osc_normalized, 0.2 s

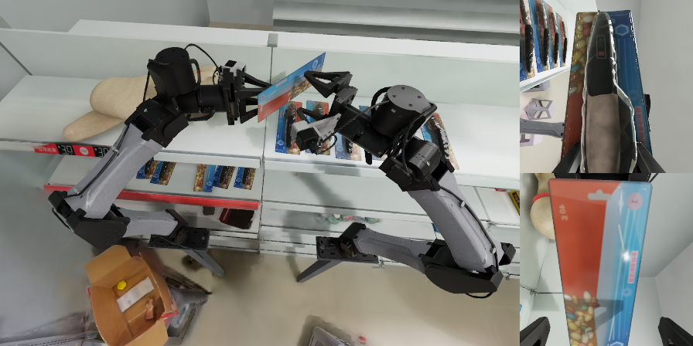R 200 -72 509, 64 76 -1, 1 0 100, 91. L 193 11 507, 14 -99 0, 2 0 100, 40. Camera -195 4 842, 51 3 -86, 7 -100 1

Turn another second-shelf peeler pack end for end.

[-0.001, 0.000, 0.002, 0.000, 0.000, 0.000, -1.00, 0.001, 0.000, -0.002, 0.000, 0.000, 0.000, 1.00]
